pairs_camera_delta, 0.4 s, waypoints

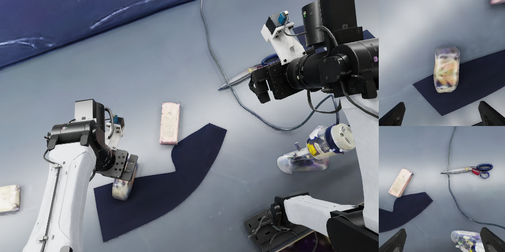R 180 -105 569, -22 -9 97, 91 -38 17, 95. L -202 113 698, 0 38 93, 98 18 -8, 95. Camera 801, 0 -39 -92

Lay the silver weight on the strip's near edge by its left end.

L: position x=+2 y=+4 z=-2 rotation rx=-1.2 ry=+0.4 rz=+0.3
